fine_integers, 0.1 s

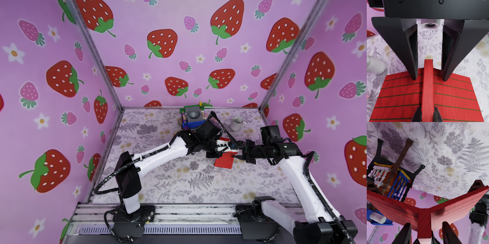R 225 -190 229, 34 64 -69, -93 13 -33, 34. L 229 -134 243, 15 -72 -68, -93 13 -34, 12. Camera -124 55 882, 64 0 -77, 0 -100 -1
22519,-18957,22942,-16597,16709,2970,3439,22916,-13356,24286,15664,-20797,10258,1181

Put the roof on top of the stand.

21695,-20409,25098,-16593,16571,2960,3538,22922,-13361,24355,15630,-20773,10344,0
